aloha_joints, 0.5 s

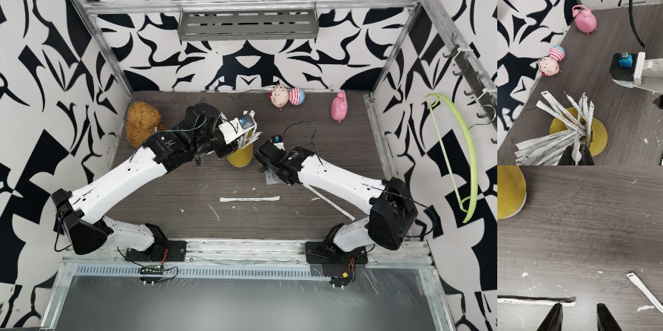R joints 50 80 61 -54 22 39, 236 -117 134, 47 -2 -88, 12 -99 9, 28. L joints -50 75 77 -34 -3 29, 273 14 300, 60 -57 -56, -80 -41 -43, 6. Camera -192 -35 917, 50 3 -86, 1 -100 -2
[-0.871, 1.311, 1.349, -0.590, -0.057, 0.514, 0.07, 0.873, 1.393, 1.068, -0.942, 0.379, 0.674, 0.31]

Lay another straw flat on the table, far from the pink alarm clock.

[-0.699, 1.241, 1.260, -0.764, 0.076, 0.600, 0.05, 0.987, 1.391, 1.086, -0.820, 0.555, 0.889, 0.32]
